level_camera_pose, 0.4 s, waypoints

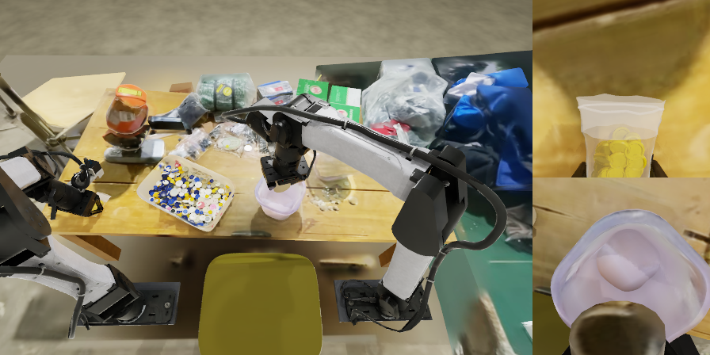R 44 571 342, -6 100 6, 96 4 28, 46. L -485 693 330, 5 98 20, 97 0 -24, 38. Camera 714, 1 85 53, 100 -2 0
R511643336494600506596504528046 L379673333505598520597500476038

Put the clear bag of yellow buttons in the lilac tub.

R512652336494600506596504528000 L381675331507598517597498476000
